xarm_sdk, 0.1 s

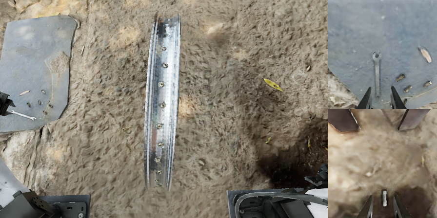R 2 -536 26, -51 -23 -83, -54 83 10, 29. L 404 631 -62, 11 -7 -99, 94 -32 13, 25. Camera 60 -1 870, 33 -2 -94, -3 -100 1
right.set_servo_cartesian([2.2, -536.3, 26.0, 173.1, -33.0, -143.3])
right.set_gripper_position(266)
left.set_servo_cartesian([404.3, 631.1, -62.4, 172.6, 1.4, 70.9])
left.set_gripper_position(234)

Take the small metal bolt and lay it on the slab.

right.set_servo_cartesian([8.7, -529.4, 24.2, 174.0, -17.7, -142.2])
right.set_gripper_position(278)
left.set_servo_cartesian([404.4, 631.2, -62.3, 172.6, 1.4, 70.9])
left.set_gripper_position(242)
